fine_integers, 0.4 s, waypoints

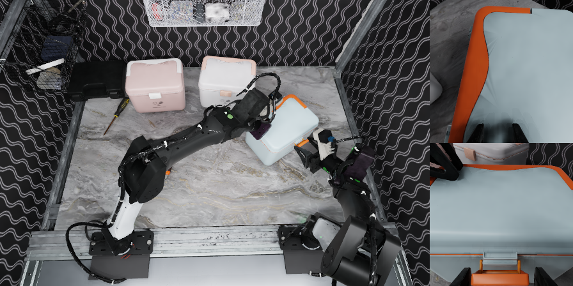R 284 -303 132, 80 50 -34, 54 -84 2, 57. L 356 -170 169, 44 -59 -68, -81 -59 -1, 29. Camera -99 17 897, 46 -2 -89, -3 -100 1
28390,-30312,13152,-22424,-6770,-15921,5717,35584,-16996,16900,23066,-11767,10130,2884

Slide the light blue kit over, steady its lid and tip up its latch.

27963,-30305,16594,-23893,-7051,-13938,4926,35213,-16333,15349,23485,-11958,9525,2794
